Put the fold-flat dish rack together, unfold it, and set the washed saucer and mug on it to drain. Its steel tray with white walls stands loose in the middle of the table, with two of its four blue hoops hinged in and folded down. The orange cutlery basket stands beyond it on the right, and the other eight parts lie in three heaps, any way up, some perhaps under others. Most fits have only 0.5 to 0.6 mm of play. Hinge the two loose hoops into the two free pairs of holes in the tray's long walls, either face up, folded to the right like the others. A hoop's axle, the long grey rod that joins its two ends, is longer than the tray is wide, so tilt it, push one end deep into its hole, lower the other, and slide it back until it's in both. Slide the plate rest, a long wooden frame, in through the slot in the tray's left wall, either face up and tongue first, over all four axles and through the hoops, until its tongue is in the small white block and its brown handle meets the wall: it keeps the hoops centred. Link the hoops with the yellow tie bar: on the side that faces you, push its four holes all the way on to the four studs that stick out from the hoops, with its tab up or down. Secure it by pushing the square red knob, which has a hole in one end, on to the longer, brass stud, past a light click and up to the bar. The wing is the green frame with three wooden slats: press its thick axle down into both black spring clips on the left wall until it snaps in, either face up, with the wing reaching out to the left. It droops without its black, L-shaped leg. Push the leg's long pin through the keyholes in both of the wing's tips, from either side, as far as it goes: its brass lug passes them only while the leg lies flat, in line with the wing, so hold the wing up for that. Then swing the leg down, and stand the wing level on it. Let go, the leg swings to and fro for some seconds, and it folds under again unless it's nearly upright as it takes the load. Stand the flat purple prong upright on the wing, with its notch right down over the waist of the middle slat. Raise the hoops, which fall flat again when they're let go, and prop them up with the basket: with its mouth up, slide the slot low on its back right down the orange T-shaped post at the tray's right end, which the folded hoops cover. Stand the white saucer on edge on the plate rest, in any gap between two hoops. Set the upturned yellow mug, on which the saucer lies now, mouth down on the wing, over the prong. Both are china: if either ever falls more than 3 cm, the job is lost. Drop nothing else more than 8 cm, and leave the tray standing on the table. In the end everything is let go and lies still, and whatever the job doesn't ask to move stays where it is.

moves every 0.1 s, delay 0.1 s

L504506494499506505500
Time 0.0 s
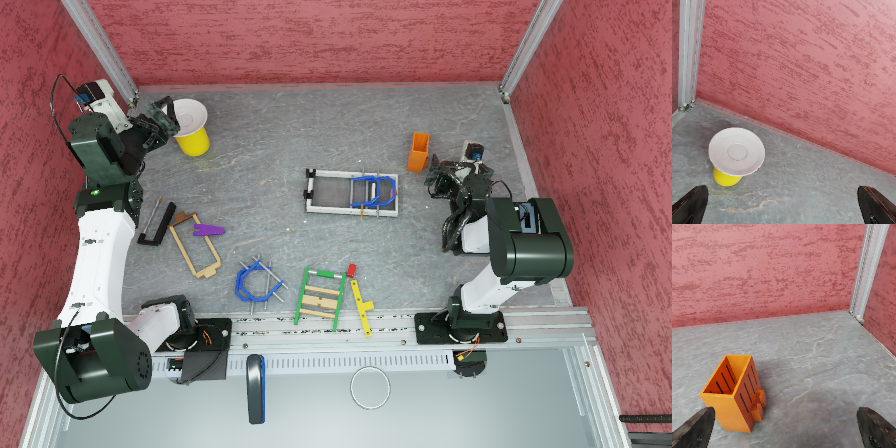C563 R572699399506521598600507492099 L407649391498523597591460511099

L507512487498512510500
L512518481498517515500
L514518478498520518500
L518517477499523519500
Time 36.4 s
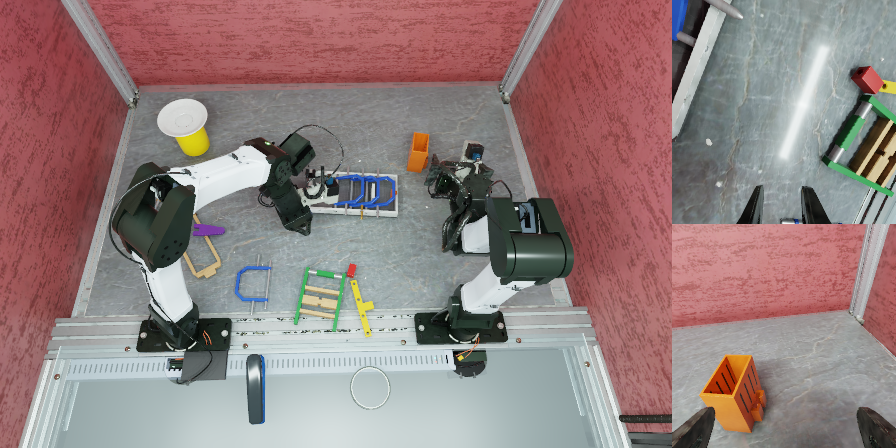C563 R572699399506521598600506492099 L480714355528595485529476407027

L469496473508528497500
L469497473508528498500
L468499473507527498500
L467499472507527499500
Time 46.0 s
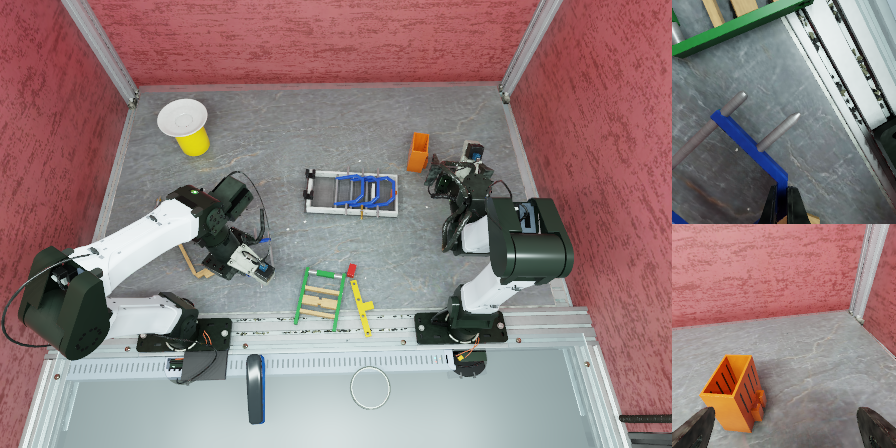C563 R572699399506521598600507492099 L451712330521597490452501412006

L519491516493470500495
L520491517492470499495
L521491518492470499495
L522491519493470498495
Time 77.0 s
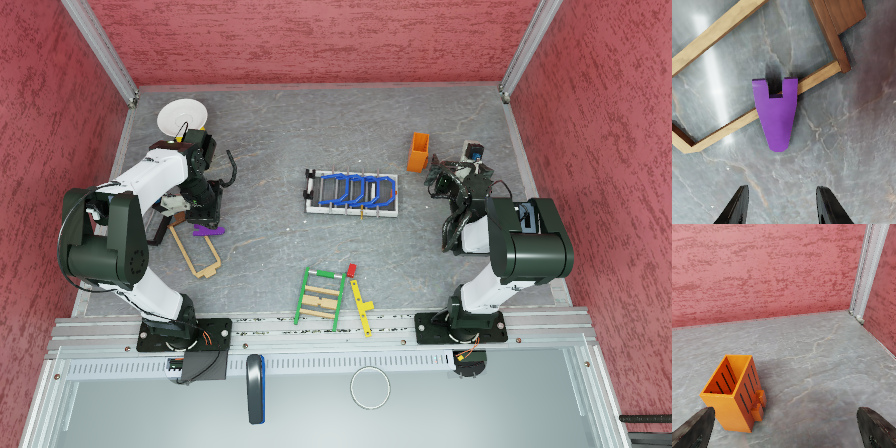C563 R572699399506521598600507493099 L425717363503600498501502600044

L490504493
L493502495
L494502494
L495501494
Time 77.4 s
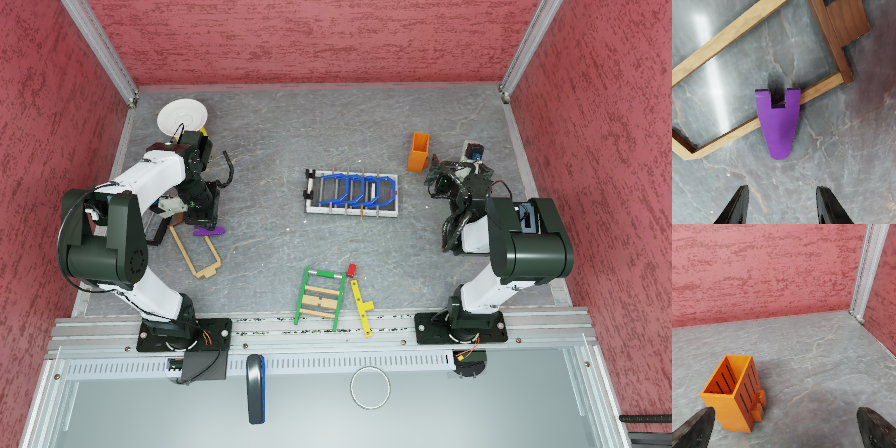C563 R572699399506521598600507493099 L424718363503600498500502600044

L495502494
L495502494
L495501495
L496500497
L498499498
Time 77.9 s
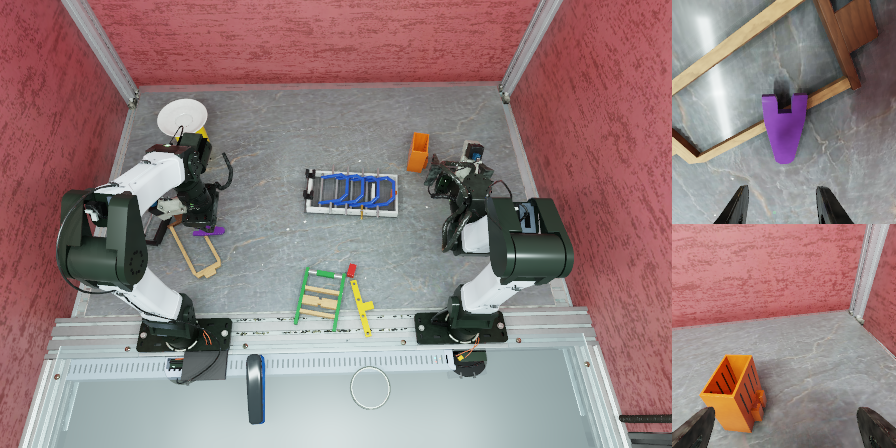C563 R572699399506521598600507493099 L423718362502600497499503600044

hold
hold
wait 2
L494504500497500506506
L487508501494501511506
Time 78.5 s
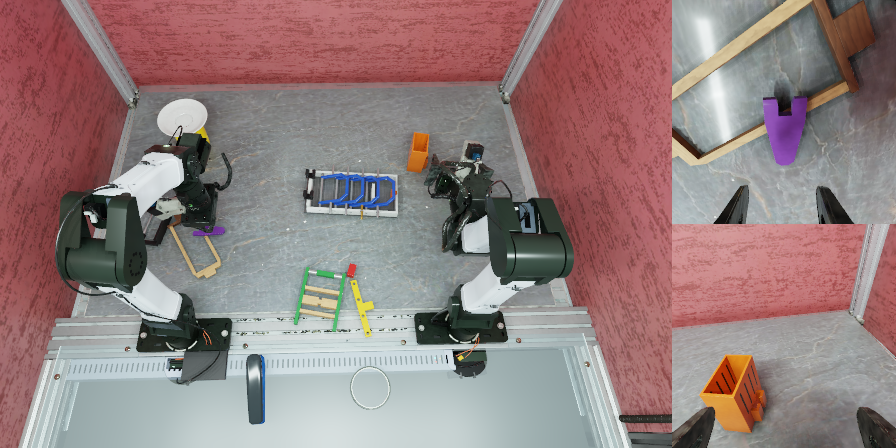C563 R572699399506521598600507493099 L422718362501600498499502600045

L485512503493501513506
L486514505493501513500
L488511506494501511500
L492507505496501508500
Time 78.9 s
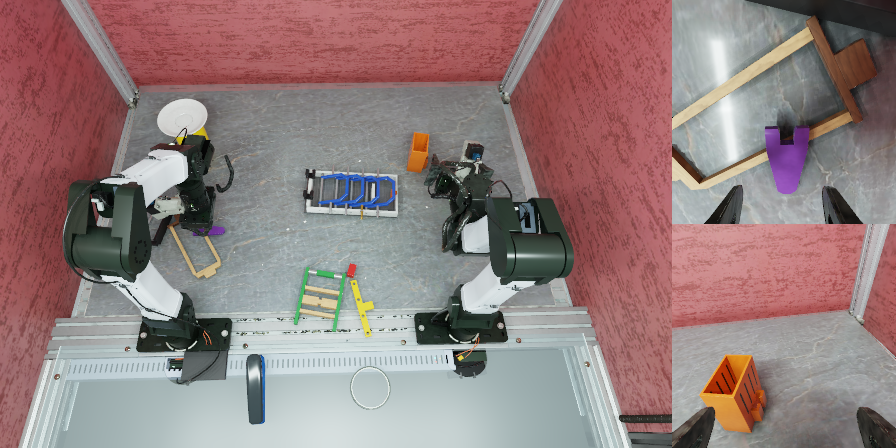C563 R572699399506521598600507493099 L418721362490599491499509600052

L497506504498501505500
L499507501498500503500
L501510501
L501513500
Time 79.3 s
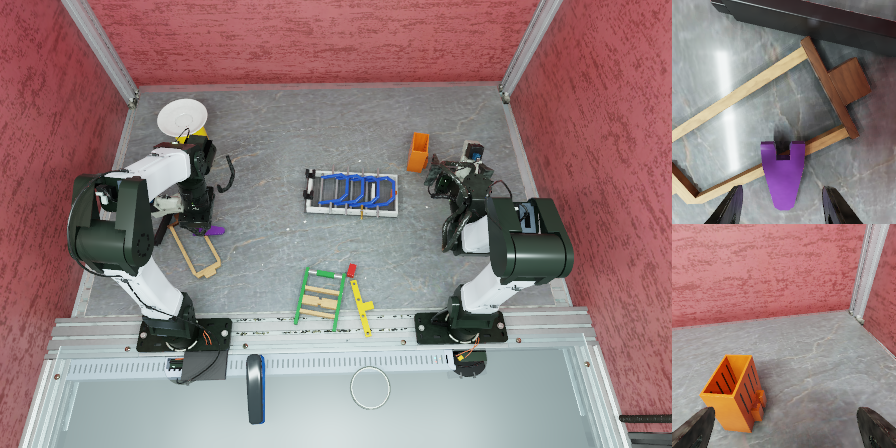C563 R572699399506521598600507493099 L416722362486598490499510599052

L502514499
L502512499
L502509500
L502507501
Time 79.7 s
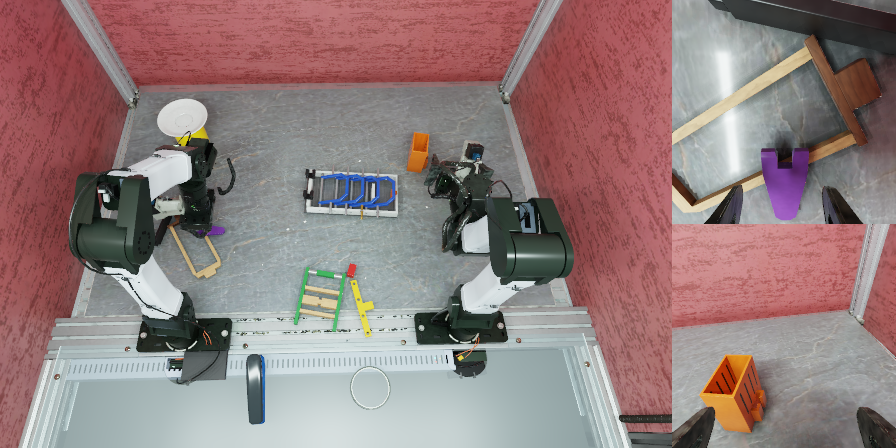C563 R572699399506521598600507493099 L416724362485598489499510599052

L502507500
L502507500
L502506500
L501503500
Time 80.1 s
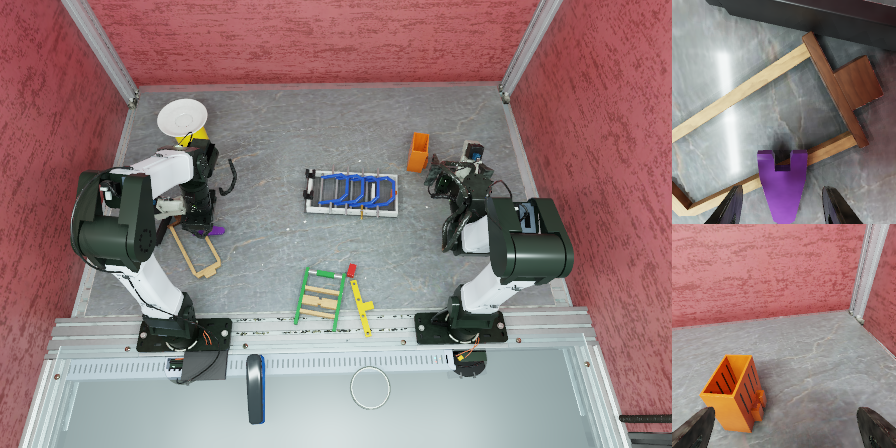C563 R572699399506521598600507493099 L416726362485598488499512599052

hold
hold
hold
L500501501
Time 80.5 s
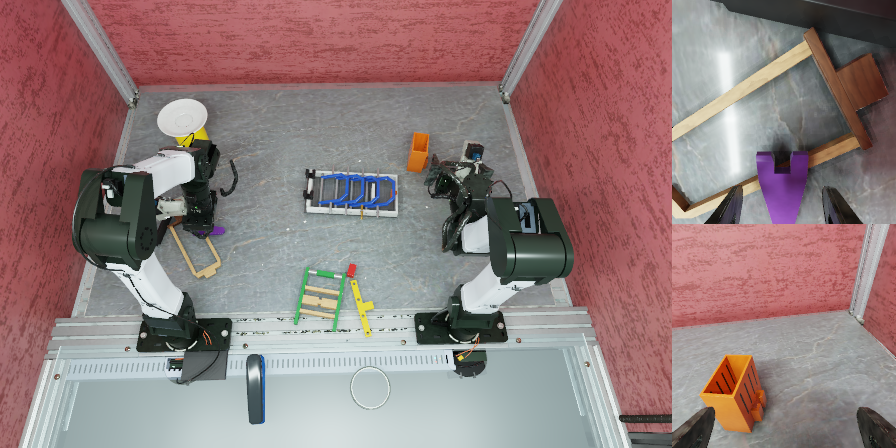C563 R572699399506521598600507493099 L416726362485598488498512599052

L500502501
L500504501
L500504501
L499504499
L499504498
L499503498
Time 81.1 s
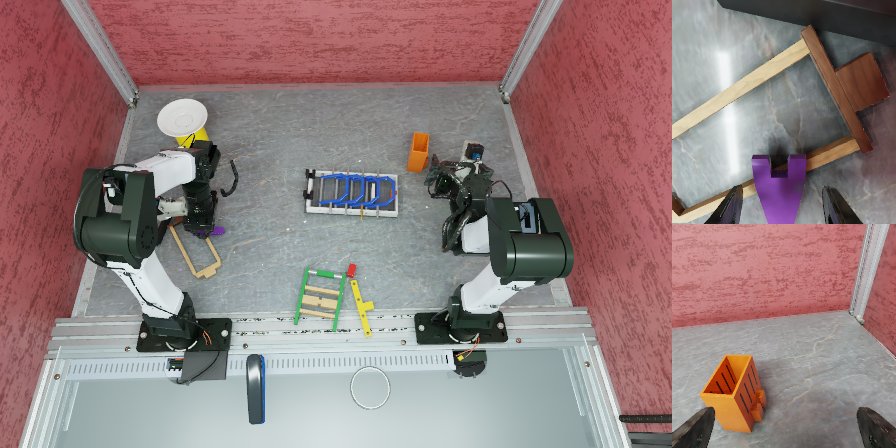C563 R572699399506521598600507493099 L416727362485598488498512599052

L499502499
L499501500500500499460
L499501499500500499460
L499501499499500500466
